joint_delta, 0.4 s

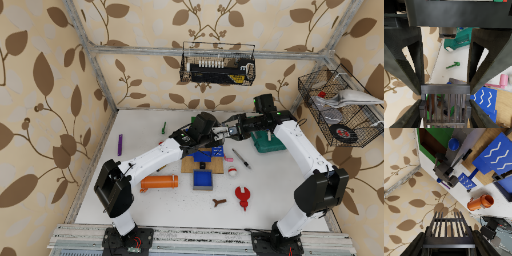R joints 15 98 96 -53 -43 84, 377 -92 269, 24 77 -59, -73 -26 -63, 59. L joints -47 98 86 -18 -3 45, 370 -61 266, 64 -58 -50, -73 -26 -63, 59. Camera -128 51 879, 64 1 -77, 3 -100 1

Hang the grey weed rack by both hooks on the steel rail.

R500500500500500500459 L500500500500500500515
